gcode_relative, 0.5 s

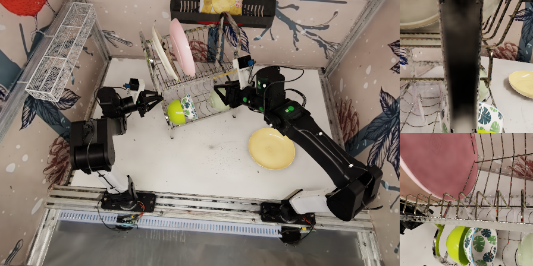R 328 -16 334, 59 73 -36, 63 -69 -36, 47. L 357 215 215, 41 -91 -1, -91 -41 1, 18. Camera -176 32 951, 47 2 -88, 7 -100 1

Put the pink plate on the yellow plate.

T1 G91 G1 X25.8 Y32.7 Z44.4 A10.8 B0.3 C4.7 S47.6
T2 G91 G1 X0.0 Y0.0 Z0.0 A0.0 B0.0 C0.0 S0.0
